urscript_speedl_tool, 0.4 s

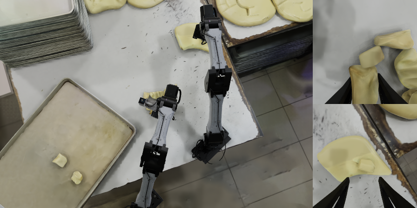R 244 1358 636, 8 97 23, 95 -1 -30, 67. L 3 1441 277, -29 95 9, 34 1 94, 48. Camera 1459, 0 98 21, 100 0 0

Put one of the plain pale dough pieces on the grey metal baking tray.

speedl(in_tool([0.000, 0.000, 0.000, 0.00, 0.00, 0.00]), a=5) # right
rq_move(71) # right
speedl(in_tool([0.005, 0.003, 0.000, -0.01, 0.01, 0.00]), a=5) # left
rq_move(127) # left
